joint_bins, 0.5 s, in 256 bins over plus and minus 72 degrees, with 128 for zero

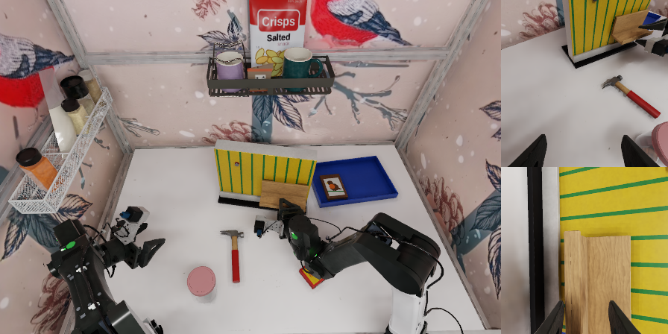R joints 45 111 39 56 30 -75, 383 -38 102, 94 24 -25, 27 -7 96, 43. L joints 40 65 45 -54 59 71, 249 326 186, 66 -56 -50, -64 -77 1, 72. Camera -121 64 888, 65 0 -76, -2 -100 -1

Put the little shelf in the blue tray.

128 128 128 128 127 128 0 128 128 128 128 128 128 192
